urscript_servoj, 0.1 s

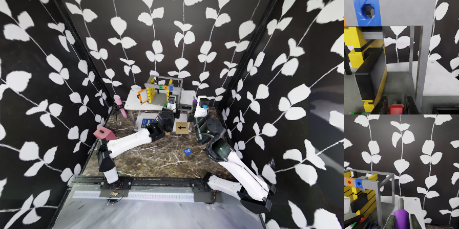R joints 48 57 77 -8 42 -8, 275 -171 518, 99 10 14, 10 -100 0, 18. L joints -60 103 97 8 -50 1, 377 -65 410, 99 -16 0, -16 -99 0, 21. Camera -125 -57 908, 64 0 -77, 2 -100 2
servoj([0.8445, 0.9936, 1.3438, -0.1476, 0.7299, -0.1436]) # right
rq_move(206) # right
servoj([-1.0428, 1.8049, 1.6915, 0.1376, -0.8667, 0.0246]) # left
rq_move(195) # left

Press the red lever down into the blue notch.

rq_move(255) # right
servoj([-1.0428, 1.8049, 1.6915, 0.1387, -0.8667, 0.0248]) # left
rq_move(211) # left
